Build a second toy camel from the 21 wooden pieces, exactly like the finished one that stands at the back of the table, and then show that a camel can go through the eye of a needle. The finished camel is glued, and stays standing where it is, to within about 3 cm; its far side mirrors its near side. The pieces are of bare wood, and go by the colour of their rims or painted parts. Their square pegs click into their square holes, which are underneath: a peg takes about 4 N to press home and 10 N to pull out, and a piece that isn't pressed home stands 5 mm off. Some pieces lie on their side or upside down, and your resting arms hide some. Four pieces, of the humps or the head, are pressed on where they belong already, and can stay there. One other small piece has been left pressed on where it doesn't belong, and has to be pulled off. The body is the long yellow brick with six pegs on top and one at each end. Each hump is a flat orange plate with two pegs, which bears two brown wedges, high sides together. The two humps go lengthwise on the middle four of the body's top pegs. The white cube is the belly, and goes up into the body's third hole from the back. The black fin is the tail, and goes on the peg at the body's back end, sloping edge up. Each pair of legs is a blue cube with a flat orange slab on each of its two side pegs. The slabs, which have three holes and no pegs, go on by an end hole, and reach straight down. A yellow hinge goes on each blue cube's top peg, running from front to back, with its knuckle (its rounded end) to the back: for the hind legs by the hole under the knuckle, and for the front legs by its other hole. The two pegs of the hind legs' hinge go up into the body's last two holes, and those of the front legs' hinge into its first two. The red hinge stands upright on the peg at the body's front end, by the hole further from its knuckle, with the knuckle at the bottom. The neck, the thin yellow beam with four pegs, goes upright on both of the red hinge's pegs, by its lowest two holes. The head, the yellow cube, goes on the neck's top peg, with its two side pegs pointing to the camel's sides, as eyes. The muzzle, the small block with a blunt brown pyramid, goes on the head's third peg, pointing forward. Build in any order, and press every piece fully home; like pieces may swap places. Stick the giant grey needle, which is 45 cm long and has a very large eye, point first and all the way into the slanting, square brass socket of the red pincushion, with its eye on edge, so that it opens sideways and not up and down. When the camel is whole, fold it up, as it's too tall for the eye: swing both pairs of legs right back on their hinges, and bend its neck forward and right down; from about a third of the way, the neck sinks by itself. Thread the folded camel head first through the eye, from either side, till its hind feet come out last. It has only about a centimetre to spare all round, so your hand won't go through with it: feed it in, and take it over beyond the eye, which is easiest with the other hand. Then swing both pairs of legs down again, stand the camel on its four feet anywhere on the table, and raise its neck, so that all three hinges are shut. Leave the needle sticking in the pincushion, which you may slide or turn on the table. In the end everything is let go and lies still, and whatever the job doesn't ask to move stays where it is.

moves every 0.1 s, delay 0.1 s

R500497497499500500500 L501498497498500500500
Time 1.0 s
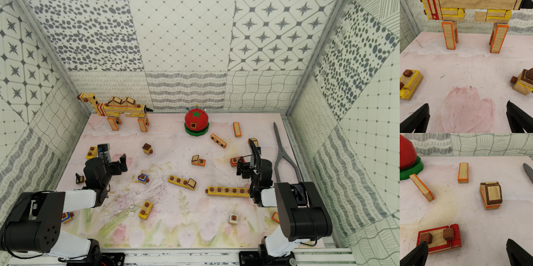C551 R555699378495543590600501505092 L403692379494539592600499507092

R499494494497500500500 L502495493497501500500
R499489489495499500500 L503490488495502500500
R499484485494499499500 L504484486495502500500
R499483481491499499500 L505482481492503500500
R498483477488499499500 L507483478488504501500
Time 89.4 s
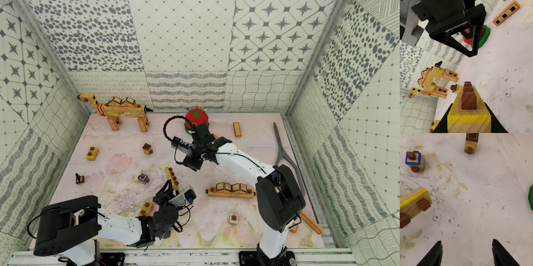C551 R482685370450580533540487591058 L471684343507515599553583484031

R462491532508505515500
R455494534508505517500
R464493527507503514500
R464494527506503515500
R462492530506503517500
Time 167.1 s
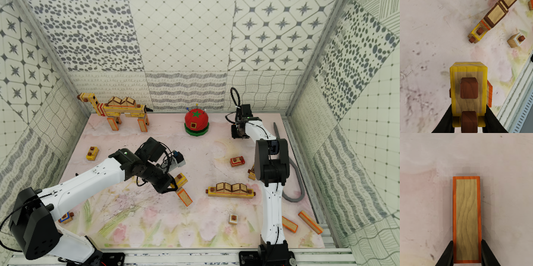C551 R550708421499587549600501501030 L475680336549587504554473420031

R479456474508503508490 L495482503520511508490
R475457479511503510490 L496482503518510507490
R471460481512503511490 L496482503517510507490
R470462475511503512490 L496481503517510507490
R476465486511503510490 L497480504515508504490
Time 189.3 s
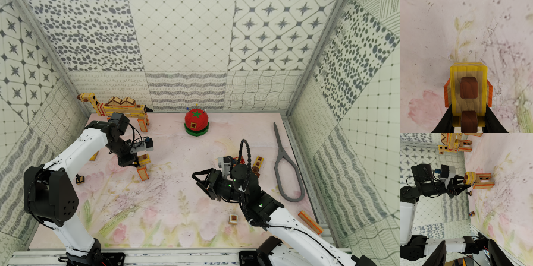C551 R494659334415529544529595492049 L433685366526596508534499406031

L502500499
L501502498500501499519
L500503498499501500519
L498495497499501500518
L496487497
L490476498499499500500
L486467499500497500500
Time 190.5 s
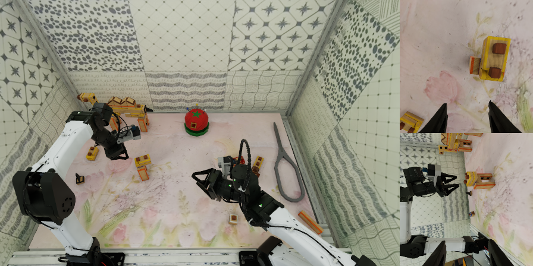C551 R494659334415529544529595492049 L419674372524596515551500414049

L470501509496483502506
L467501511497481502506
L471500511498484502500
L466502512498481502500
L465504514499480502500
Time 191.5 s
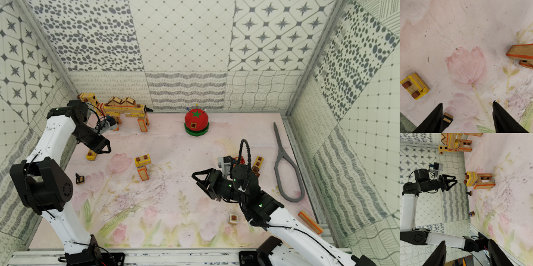C551 R494659334415529544529595492049 L395678380517597518583496444059

L464508518501480503500
L468506518502483503500
L465510518502481503500
L464511519502480502500
L468509518502482502500
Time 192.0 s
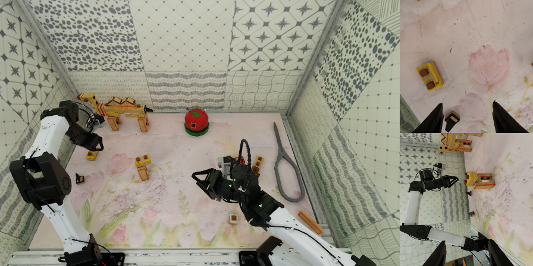C551 R494659334415529544529595492049 L383683385512597520593496464059

L465512519502482503500
L465514519502481503500
L473510516502485503500
L474513515502486503500
L478513514502488503500
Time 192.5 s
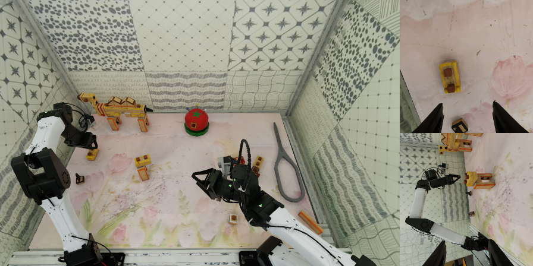C551 R494659334415529544529595492049 L373690390508597522598496483059

L478514514502489503500
L482515512502491503500
L487513510502494503500
L491510509502496503500
L493512506501497503500
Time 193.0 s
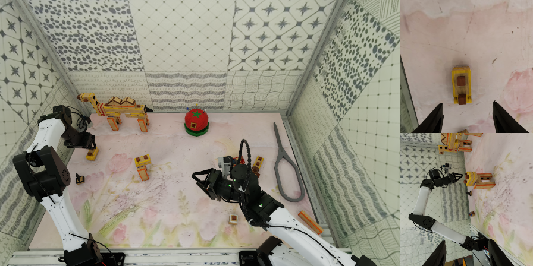C551 R494659334415529544529595492049 L369694393505597525600497491059

L494514503499497503500
L495516501499498502500
L496515502499498502500
L496515502
L496511502
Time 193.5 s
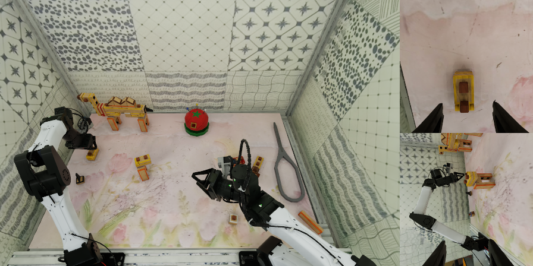C551 R494659334415529544529595492049 L368698394505597525600497492059

L496509501
L497507501
L497506500
L497506500
L497506499
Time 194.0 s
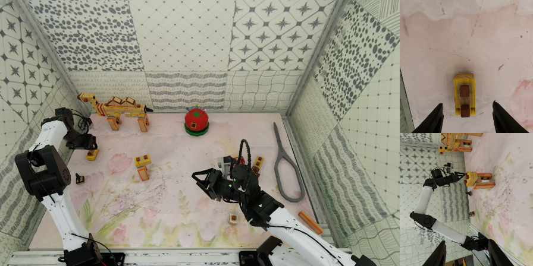C551 R494659334415529544529595492049 L368699395504596526600498492059

L497506499
L497506499
L497506499
L497506499
L497506499
L498505500
L499502500
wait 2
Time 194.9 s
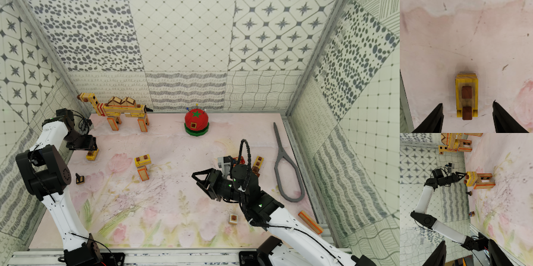C551 R494659334415529544529595492049 L367700394503597525600499493059

hold
L500507503
L500516505
L500523507
L501527508500500501500
L501521509
L500514509
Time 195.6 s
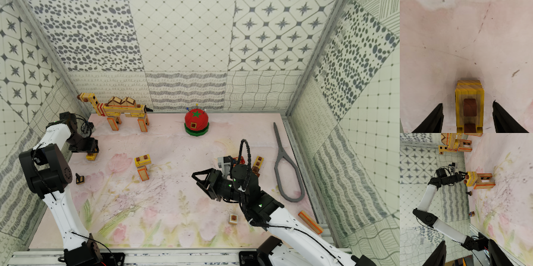C551 R494659334415529544529595492049 L366709395503597523600499494059

L500506508503501501500
L502501506
L503500504502501501460
L503497503501501501460
L503489503501501500460
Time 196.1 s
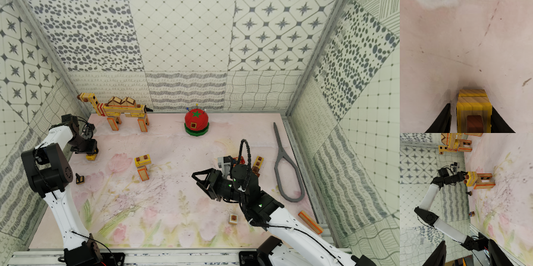C551 R494659334415529544529595492049 L366711397502597525600500494031

L503481503501501500470
L503469501501501500470
L503457501501500500470
L503445492502498500490
L503437482502497500490
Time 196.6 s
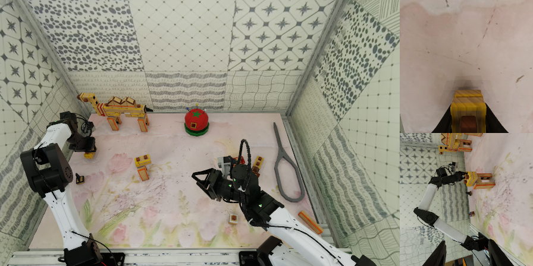C551 R494659334415529544529595492049 L366705397502597524600499495031

L504440468501494500490
L503443462502493501490
L500452456502491501490
L498468466501492500490
L498476466501491500490
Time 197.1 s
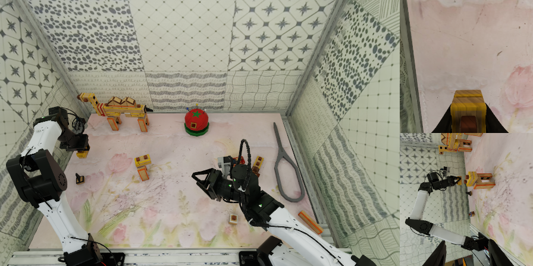C551 R494659334415529544529595492049 L367690385500597524600499503031

L499481463501491501490
L500480455502490501490
L497476469504492502490
L495476472506491503490
L496482469506491503490
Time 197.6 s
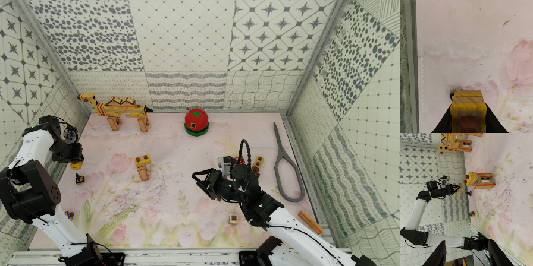C551 R494659334415529544529595492049 L367687371498597522599499513031

L498487458504489502490
L497485470504492502490
L495484473505492503490
L496487470505491503490
L497492459503490502490
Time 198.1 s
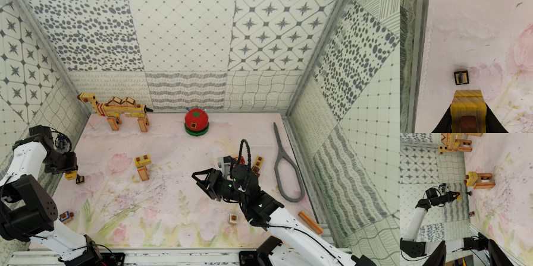C551 R494659334415529544529595492049 L367687356496598522597498525031

L497489469504492502490
L496489471504492503490
L498492468504491503490
L498495459503490502490
L498492470503493502490
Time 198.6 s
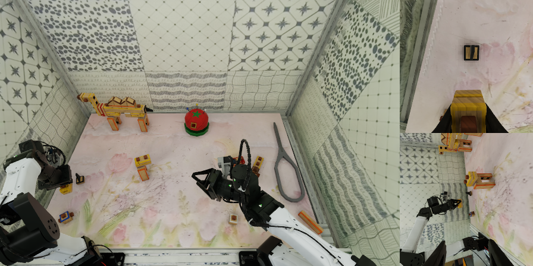C551 R494659334415529544529595492049 L366688340493597521593499537031

L498492471503493503490
L499495467502493502490
L500498463501492502490
L500497465502493502490
L501498470502495502490
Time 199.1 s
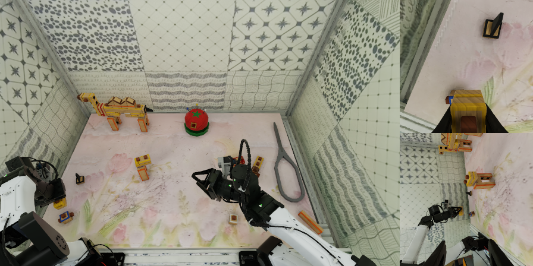C551 R494659334415529544529595492049 L365688327489597522587499549031

L502499473501496501490
L503498482
L504500488
L504502490502501501490
L503503491
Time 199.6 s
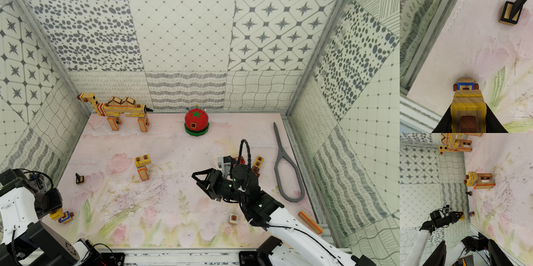C551 R494659334415529544529595492049 L365691319488597519584500554031

L502501494503501502490
L500498498503501502490
L499499501503502502490
L499500502504502502490
L499502503504502502490
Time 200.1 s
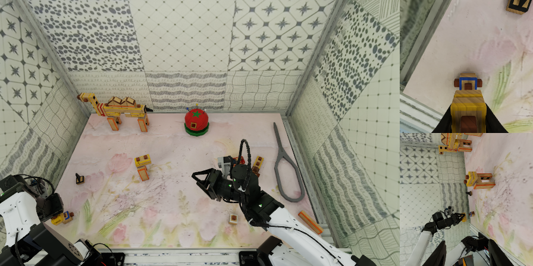C551 R494659334415529544529595492049 L365693316488597519584500555031

L500502503503502502490
L499498504503502502490
L499495504503502502490
L499495504503502502490
L500495503503502502490
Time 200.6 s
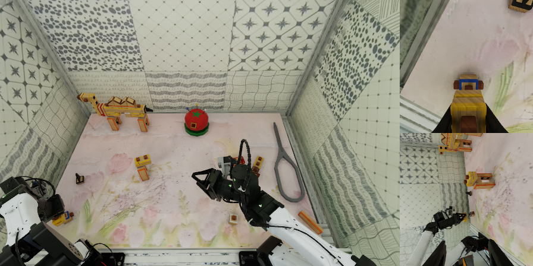C551 R494659334415529544529595492049 L365695316488597519583500555031

L500495503503502502490
L500495503503502502490
L501495503503502502490
L501495503503502502490
L501495502503502501490
L501494503503502502490
L501494503503502502490
L501494502502502502490
L501494503503502502490
L500494502503502502490
L500494503503502502490
L501494503503502502490
L501494503503502502490
L501494503503502502490
L501494502503502502490
L501494502503502502490
L501495502
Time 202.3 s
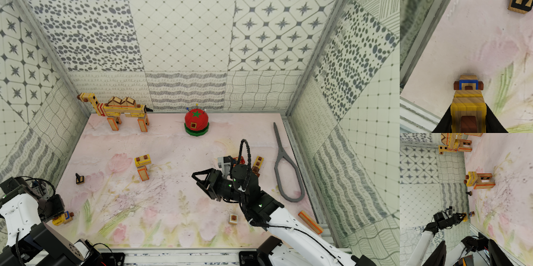C551 R494659334415529544529595492049 L365695317487597520584500555031

L501497502
L500497502
L500497502
L500497502
L500497502
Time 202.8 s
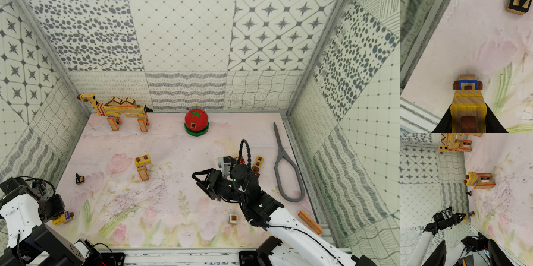C551 R494659334415529544529595492049 L365695317487597521584500554031

L500501501501501501490
L500505501500501501490
L501507500
L500505500
L499505501
L498505501
L498504501
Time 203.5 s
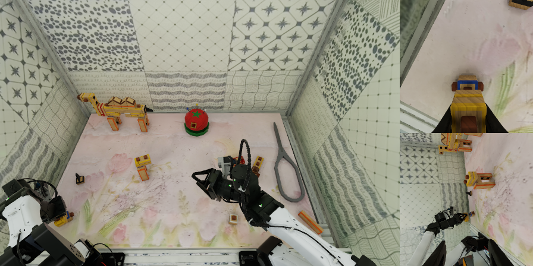C551 R494659334415529544529595492049 L366698316487597521584500554031

L498503501
L498503502
L499502501
hold
hold
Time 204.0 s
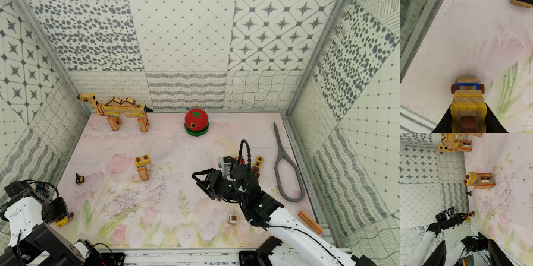C551 R494659334415529544529595492049 L366699316487597521584500554031

hold
hold
L500500500
L500501499
L500502499
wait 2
L499500500
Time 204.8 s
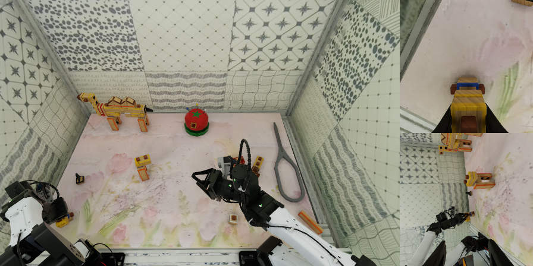C551 R494659334415529544529595492049 L366700316487597521584500554031

L500501500
hold
L500501500
hold
L499501500
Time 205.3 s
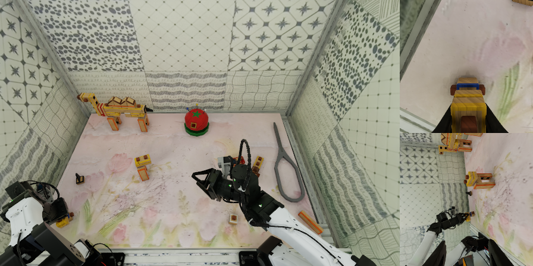C551 R494659334415529544529595492049 L366700316486597521584500554031

hold
L500502500
hold
L500502499
hold
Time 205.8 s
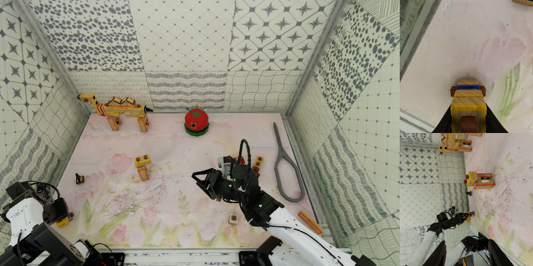C551 R494659334415529544529595492049 L366701316486597521584500554031

L500502499
hold
L500502499
L500502500
L500502500
